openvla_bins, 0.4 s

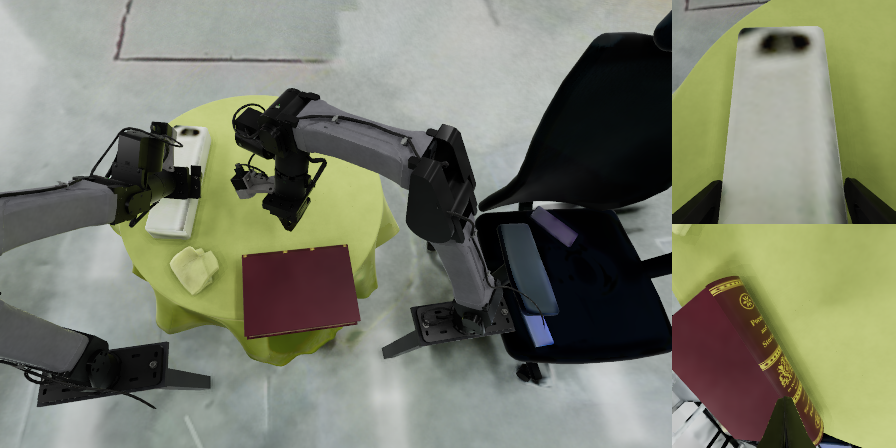R -94 2 690, -14 70 70, 31 -64 70, 0. L -350 -108 768, -5 -29 96, 100 6 7, 88. Camera 719, 9 -44 -90

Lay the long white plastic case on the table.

128 128 128 128 128 128 0 128 129 131 128 128 128 238
